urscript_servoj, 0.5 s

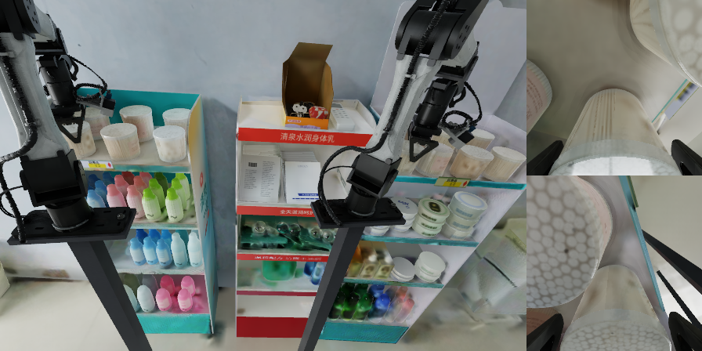R joints -54 95 67 -63 0 67, 166 -539 72, -1 2 -100, -86 51 1, 94. L joints 19 106 77 -62 0 91, 310 421 59, -2 -1 -100, -95 -32 3, 94. Camera -418 -1 408, 81 -14 -57, -13 -99 6
servoj([-0.9440, 1.6509, 1.1622, -1.0962, -0.0068, 1.1665]) # right
rq_move(0) # right
servoj([0.3401, 1.8519, 1.3417, -1.0882, -0.0015, 1.5819]) # left
rq_move(0) # left

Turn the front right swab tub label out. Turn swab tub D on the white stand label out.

servoj([-0.8963, 1.6405, 1.1486, -1.0966, -0.0072, 1.1942]) # right
servoj([0.3930, 1.8501, 1.3560, -1.0971, 0.0019, 1.6077]) # left
